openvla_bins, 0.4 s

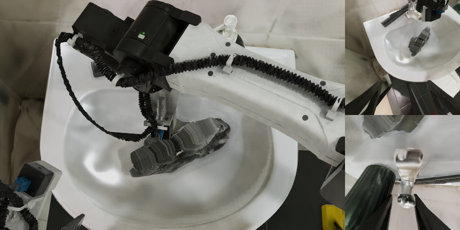R 8 -90 650, 20 -19 96, -98 -13 17, 43. L -172 129 564, 32 -32 89, 87 47 -15, 87. Camera 663, 0 -28 -96

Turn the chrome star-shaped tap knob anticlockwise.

122 129 125 135 115 175 125 128 128 128 128 128 128 239
